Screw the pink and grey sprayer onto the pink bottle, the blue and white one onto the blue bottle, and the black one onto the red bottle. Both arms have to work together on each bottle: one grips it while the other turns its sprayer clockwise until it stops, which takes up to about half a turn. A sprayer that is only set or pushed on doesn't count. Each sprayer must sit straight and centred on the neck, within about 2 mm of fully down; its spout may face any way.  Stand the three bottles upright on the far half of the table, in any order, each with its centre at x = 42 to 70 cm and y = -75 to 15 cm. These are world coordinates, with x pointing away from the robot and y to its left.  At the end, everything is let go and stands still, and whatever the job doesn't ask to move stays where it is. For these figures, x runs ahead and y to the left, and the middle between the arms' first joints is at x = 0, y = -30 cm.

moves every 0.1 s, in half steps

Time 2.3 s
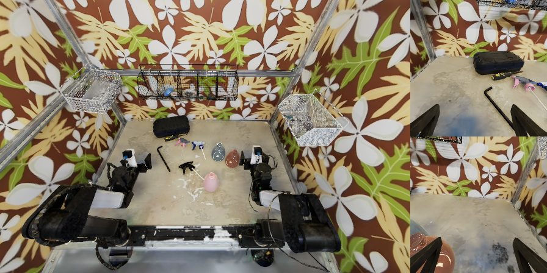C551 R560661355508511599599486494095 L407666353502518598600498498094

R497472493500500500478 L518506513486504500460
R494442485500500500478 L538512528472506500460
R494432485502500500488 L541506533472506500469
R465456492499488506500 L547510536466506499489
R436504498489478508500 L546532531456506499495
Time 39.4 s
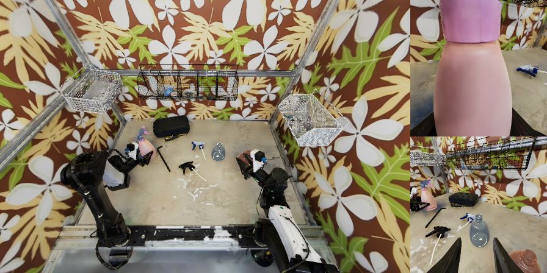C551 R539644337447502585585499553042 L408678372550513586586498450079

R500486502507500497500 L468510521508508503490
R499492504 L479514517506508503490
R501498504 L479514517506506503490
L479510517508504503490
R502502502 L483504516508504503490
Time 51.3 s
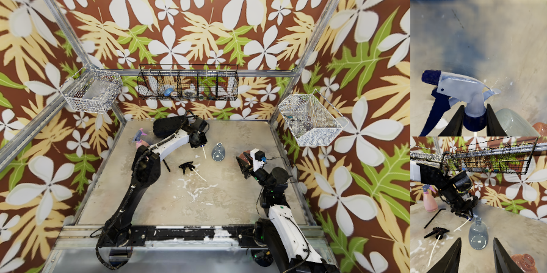C551 R539642337447501584584497553042 L490685383525589537592466519029

L531398495541506496490
L535388499545508497490
L534380501549508496490
L524392500543506497490
L531382497547506495490
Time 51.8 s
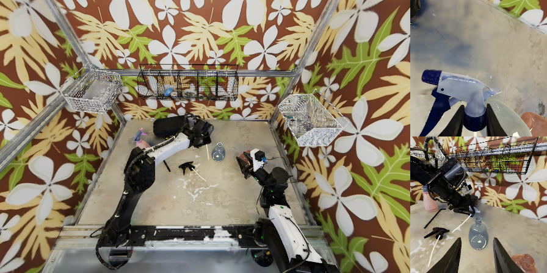C551 R539642337447501584584497553042 L496674382529580552593464505029

L533372497552506494490
L525388496543504495490
L529378494548506493490
L529372494550506494490
L521386493543504495490
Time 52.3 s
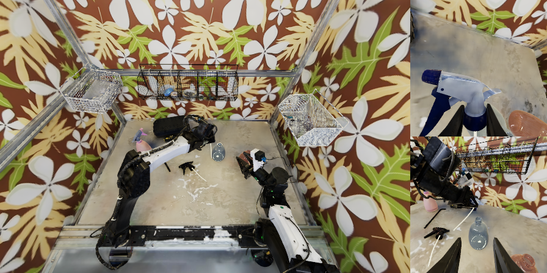C551 R539642337447501584584497553042 L502661381533567567593464491029

L528376492548506493490
L530370490552508492490
L520388491544506493490
L522388487548506493490
L522386487552508492490
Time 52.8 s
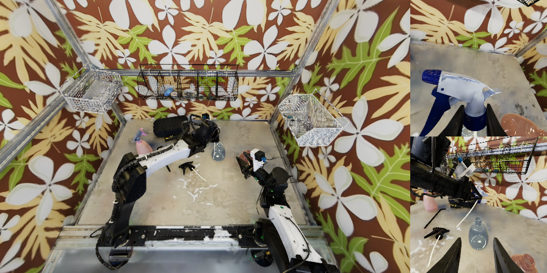C551 R539642337447501584584497553042 L508650380538551577592467477029

L520392487558508491490
L521394485562510489490
L520394487565512486490
L518394489567512486490
L518388487569512484490
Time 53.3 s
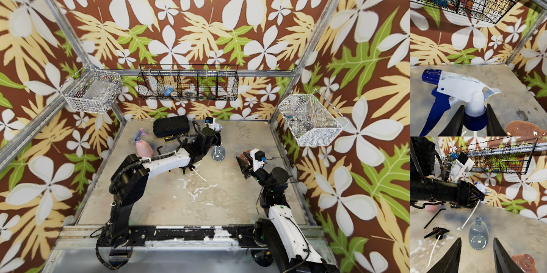C551 R539642337447501584584497553042 L512646380545529585589478460029

L519388483570512483490
L521394479568514482490
L522410477565516484490
L522430477560516489490
L522454475554516492490
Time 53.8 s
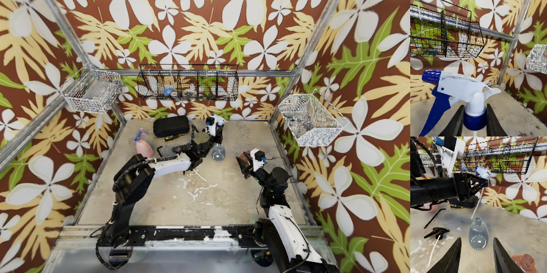C551 R539642337447501584584497553042 L516633379552495585585489448029

L518466476545514495490
L516464474543514495490
L514460474544514493490
L512462476541512494490
L507468481531510495490
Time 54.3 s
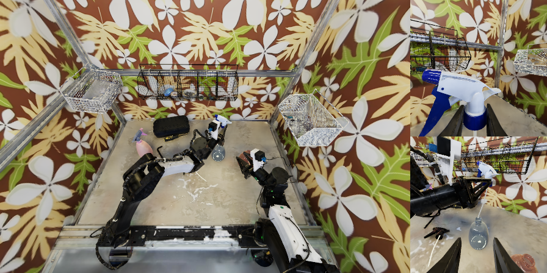C551 R539642337447501584584497553042 L520632377558478578580502441029

L500468484521506493490
L498464488515504492490
L496466489511504492490
L497472491509504493490
L497476491507504495490
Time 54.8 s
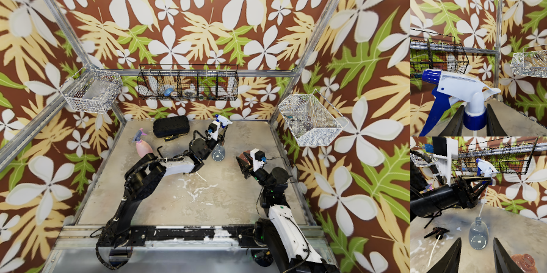C551 R539642337447501584584497553042 L520629377559472576579504439029

L499480494505502495490
L499484496
L499488496
L498492498
L500494498
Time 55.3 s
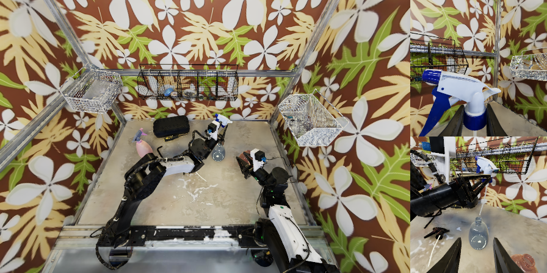C551 R539642337447501584584497553042 L520628376559470575579504439029

L500494498
L500494498
L500494498
L500496498
L500496498
L500496498
L500494498
L498496500
L498496500
L498496500
L501516496498506500490
L499538494494514499490
L496568487494512499490
L488596484494510501490
L488594488496504501490
L489606490
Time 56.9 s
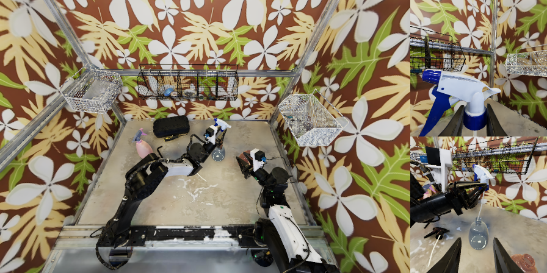C551 R539642337447501585584497553042 L519634373562469572576502435029

L489610492
L489610490
L491592493
L491578493
L493570493
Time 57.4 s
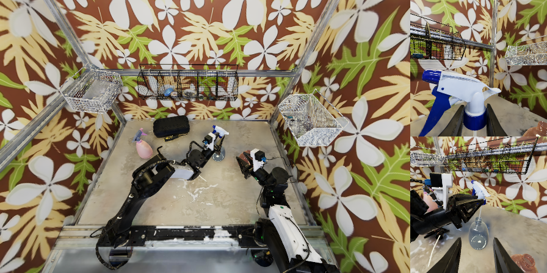C551 R539642337447501585584497553042 L517645372562469572576502435029

L493572495
L495576495495502505490
L495576495495502507490
L495572495495502507490
L495570495495502505490
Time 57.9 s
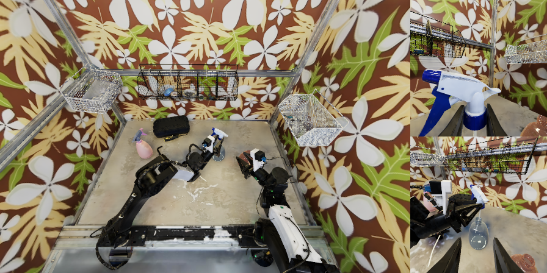C551 R539642337447501585584497553042 L517648371562468571576502435029

L495574495493500507490
L494572497493500507490
L496566497493500507490
L496558497493500507490
L496556497493500507490
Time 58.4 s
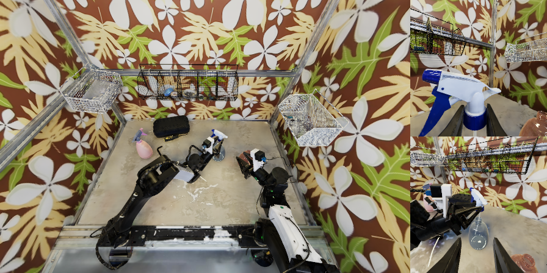C551 R539642337447501585584497553042 L516651371562468571576502435029

L496556497493500507490
L496556499493500507490
L498550500493500507490
L498532500495500503490
L498510500
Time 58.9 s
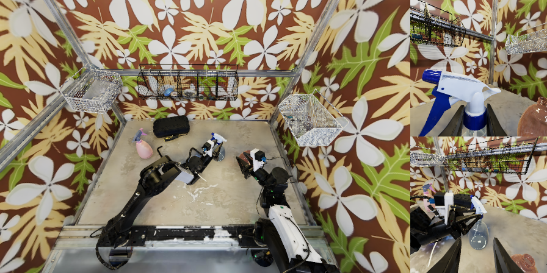C551 R539642337447501584584497553042 L516658371563472572576502435029

hold
L500496500
hold
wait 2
R495498507492496489500 L502502500
R490496515486492475500 L503506496
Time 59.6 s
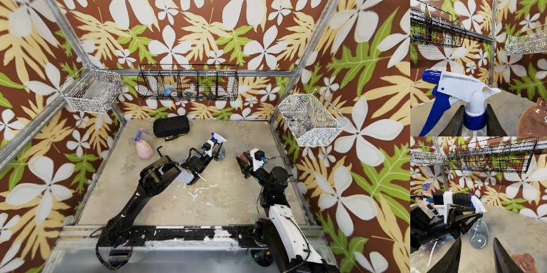C551 R539642338446503584584496554042 L516658370563471572575502434029

R485492520479488466500 L503512496
R483502520474486459500 L502514498500498502490
R483524518466486458500 L502514500
R486536514464488456500 L500512500
R488536510466488458500 L502510500500498502490
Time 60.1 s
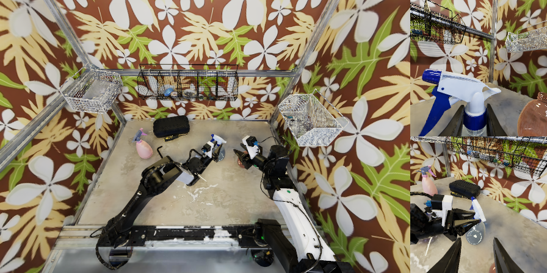C551 R535636344442525578577484562042 L516661370563472572575502434029

R491534505470490461500 L502506500
R494530501473492465500 L502506500498498502490
R496526499476492470500 L502506500
R496522499478492472500 L502506500
R495516503478492472500 L502506500
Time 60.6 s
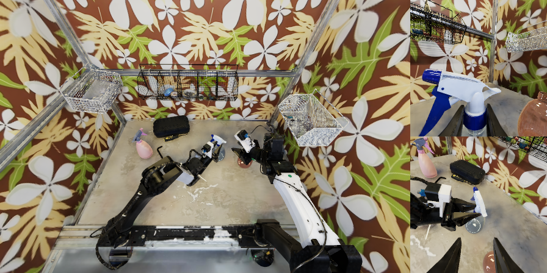C551 R533638347445546570569479569042 L516661370563472572576502435029

R496514499483492477500 L502506500
R499514496488496484500 L502506500
R504516490491498491500 L502506500
R502514490493498495500 L502506500
R499506494 L502506500
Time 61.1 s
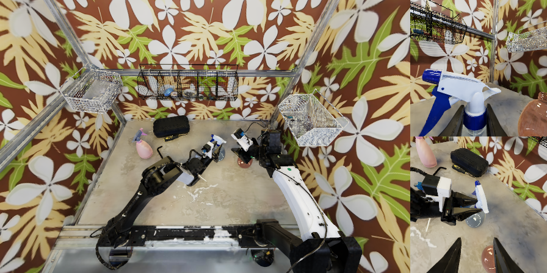C551 R533639347447554566566477571042 L516661370563472573576501435029

R498504498 L502506500
L502506500
L502506502
L502506502
L502506502
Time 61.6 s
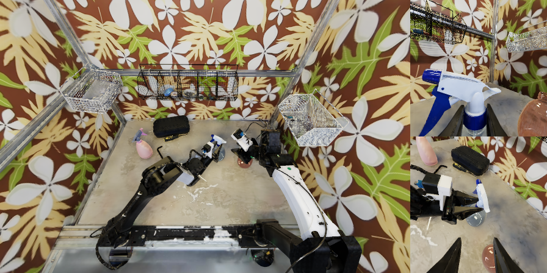C551 R533640347447555565566478572042 L516661370563473573576501435029

L502506502
L502504502
L502504502
L502504502
L502508502
L500510500497500504490
L500510500
L500510500
L500510500
L500510500
L500510500
L500510500
L500510500
L500510500
L500510500
L500510500
L500510500
L500510500
L500508500
L500508500
L498506500
L498506502
L500506502
L500504500
L500504500
L500504500
L500504500
L502504500
L502504502
L500504502
R490502515494496487510 L500496502500500502520
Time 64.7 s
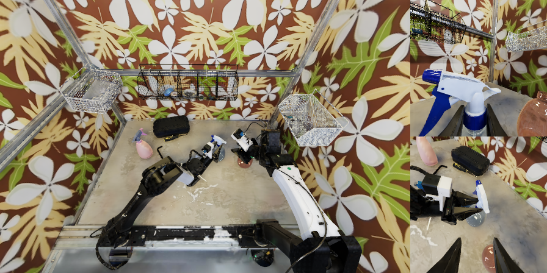C551 R532639347447555565565478572044 L516662370563473573576502435029

R479506529486492475510 L502486500500500502520
R476512539479490464506 L490486486495496503517
R483526534474492458500 L474446472503492492500
R490538527471492453500 L461442462501488494500
R493540521467492450500 L462434458504484490500
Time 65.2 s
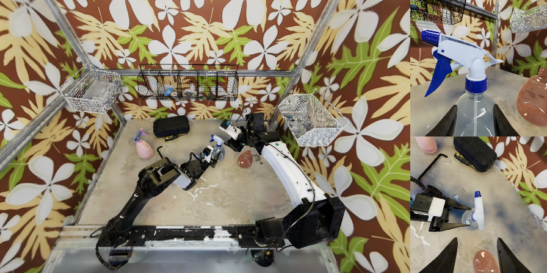C551 R524638358453569555553473580052 L512672366563493577577505437047

R495542519467492450500 L469432463506480487500
R497540518465492450500 L476418470511478481500
R500540512467494450500 L491426480511472479500
R503538505469494455500 L500434490509470479500
R509538493470494459500 L505440497509470479500
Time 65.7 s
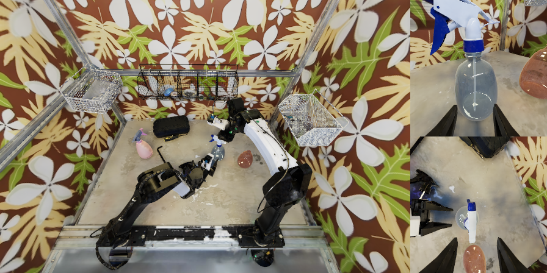C551 R517641368469585542540472587052 L509681358553507585584510447047

R516534488473496465500 L508444503510472477500
R518530487476498470500 L508442511510476475500
R517528484478498474500 L510446512510480473500
R515526484479498477500 L511448510510484473500
R513524484481498479500 L513446508511486471500
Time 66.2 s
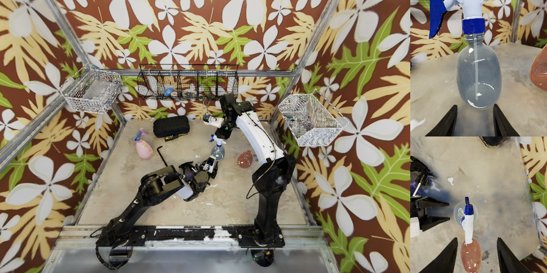C551 R516642370478591535535473590052 L508686357541513590589514457047

R513524484483498481500 L517440509513488470500
R513524484482498483500 L519438509513490468500
R513522484484498483500 L521438509513490468500
R512522486484498483500 L521438507513492468500
R513522482486500486500 L521432507513494468500
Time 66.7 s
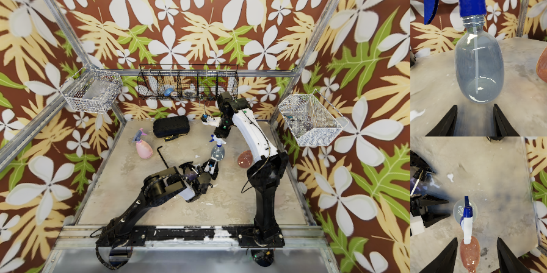C551 R516643371482593532532475591052 L508689356536516592591515462047

R515520482488500488500 L521426509515496466500
R515520480487500490500 L521426509515498466500
R515520482487500490500 L521424509515498466500
R515520484489500490500 L521424509515498466500
R512516488491500493500 L521424509515498466500
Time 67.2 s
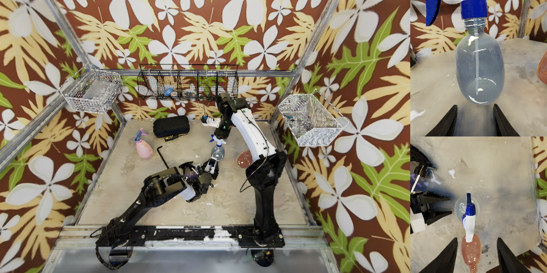C551 R517644370485595529531477592052 L508688357535515592592514463047

R507512491495500495500 L519430507515500468500
R505508493 L512440504515500472500
R503508496 L506452501512500478500
R501506496 L502462500509500483500
L502472500508500487500
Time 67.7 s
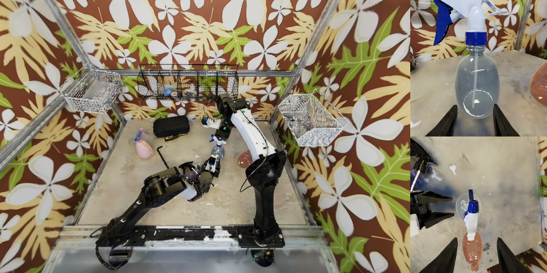C551 R518645369487595527531478593052 L510682357536507593593506464047

L502480500505500491500
L502488500
hold
R500496502
R500496502 L500506500
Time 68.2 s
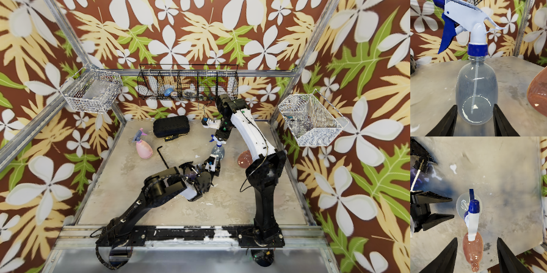C551 R518646369487596526531478593052 L510680357536503593593503464047

R500496502 L500506500
R498496502 L500506500
R500496502 L500504500
R500496502
R500496502
L500504500499500504540
L500504500500500502540
L500504500500500502528
L500502500500500502508
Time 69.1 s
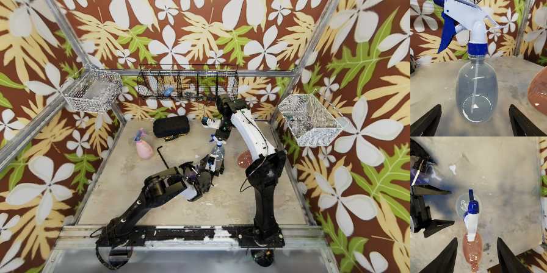C551 R518646369487595527531478593052 L510680357536503593593503464091

hold
hold
hold
hold
L504502511
L509506522
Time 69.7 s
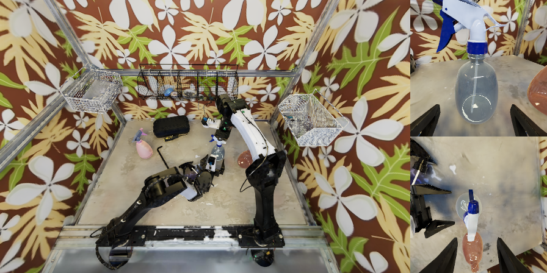C551 R518646369487595527531478593052 L511680358536504593593504464093

L511510530
L511514534
L508514540
L508514542
L508512540
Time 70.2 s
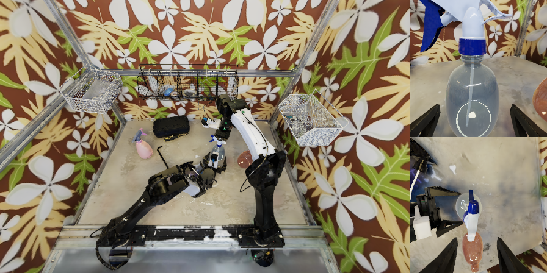C551 R518646369487595527531478593052 L514682363535503594594503465093

L507512533
L506512527
L503508519
L501508518
L503508521
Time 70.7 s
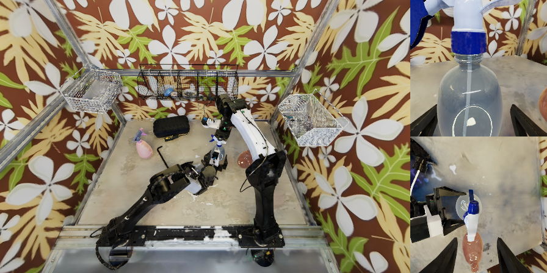C551 R518646369487595527531478593052 L516683367535504593593504465093

L502508525
L502508525
L501508518
L500504514
L498504510
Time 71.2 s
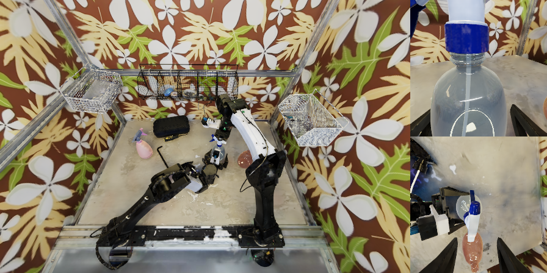C551 R518646369487595527531478593052 L517684369535504593593504465093

L496502510
L496502510
L497502508
L497502508
L497502504
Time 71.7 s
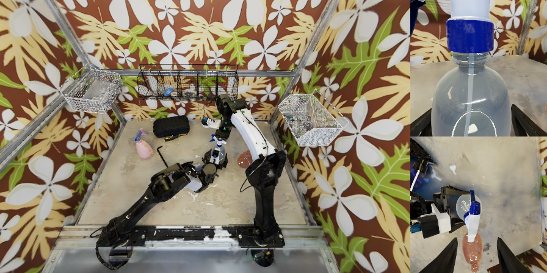C551 R518646369487595527531478593052 L516685370536504593593504464093

hold
hold
hold
hold
L498498502500500500478
L496498501500500500478
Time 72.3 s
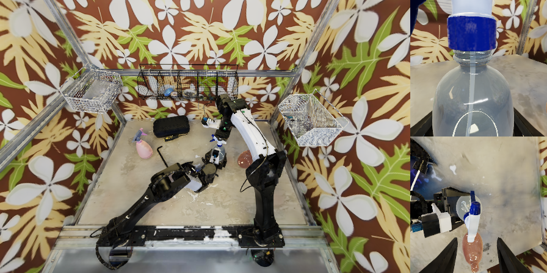C551 R518646369487595527531478593052 L516685370536504593593504464083

L496498501500500500488
L496498501500500500490
R504498488498496498500 L500490490500500500491
R508498477497490495500 L506482477500500500491
R514500460493492495500 L510482459
R521506445489494494500 L514484448
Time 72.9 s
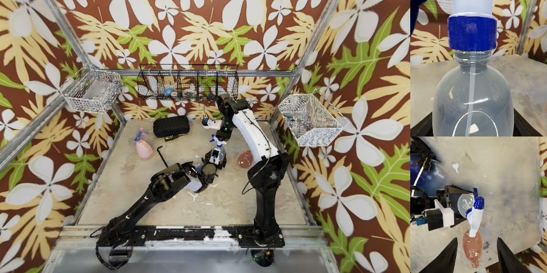C551 R519644366487596527528478593052 L516685369536504593593504464082

R520520448485496494500 L517490444
R517532458483498493500 L518498448
R510556473477498490500 L507498467
R507572479471500489500 L499498482
R504566484473500490500 L494498489
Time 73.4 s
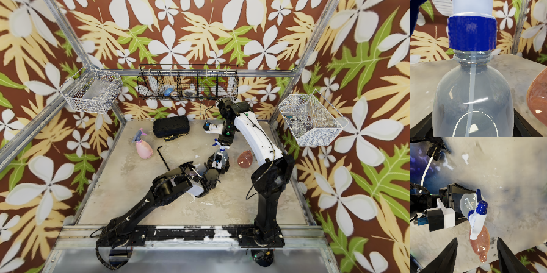C551 R521646360489597520526483595052 L520685363537504593593504462082

R504576488473500490500 L494498489
R504578490473500490500 L494498489
R505566491477500490500 L494498489
R504564490477500490500 L495498491
R504562490479500491500 L499498494
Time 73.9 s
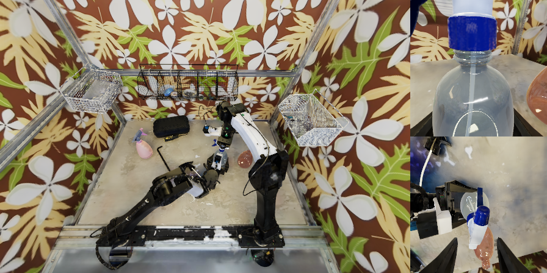C551 R521652360492599514526489596052 L519685362536503593593504463082

R505562491479500491500
R505556491481500491500
R505556491481500491500
R505558491479500491500
R505560491479500491500
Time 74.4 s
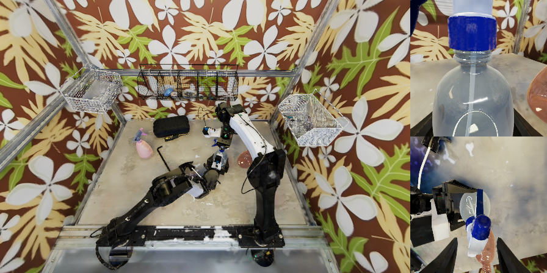C551 R521656360493599511526492596052 L519685362536504593593505464082

R505560491479500491500
R505548491483500493500
R505542491485500494500
R504538490485500494500
R504538488485500494500
R504538490485500494500
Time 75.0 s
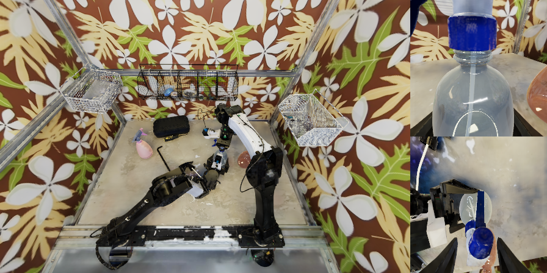C551 R521658360494599508526494596052 L519685362536504593593505464082

R505536491487500494500
R504532490489500494500
R503518492492500497500
R503508492
R503506494
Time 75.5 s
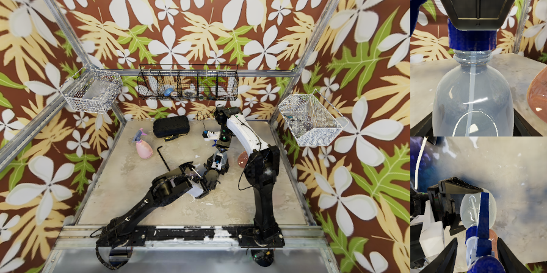C551 R521662360496600503526498597052 L519685362536504593593505464082

R503504496
R502504498
hold
hold
hold
R500500500500500500472
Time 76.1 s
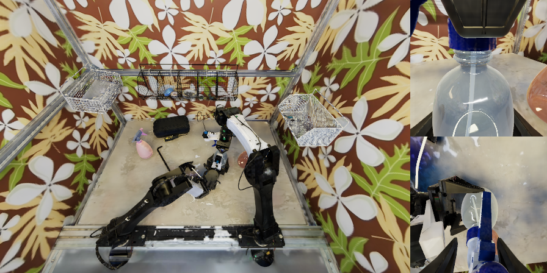C551 R521663359496600502526499597046 L519685362536504593593505464082

R500500500500500500472
R500500500500500500485
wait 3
R500506500500504500506
R500512500500510500500
R500518500500514500500
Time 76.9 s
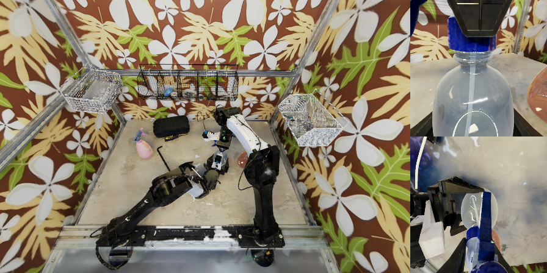C551 R521663359496600503526499596029 L519685362536505593593504464082

R500522500500518500500
R500522500498516500500
R500522500498544498500
R500522500496574499500
R500522498496598499500
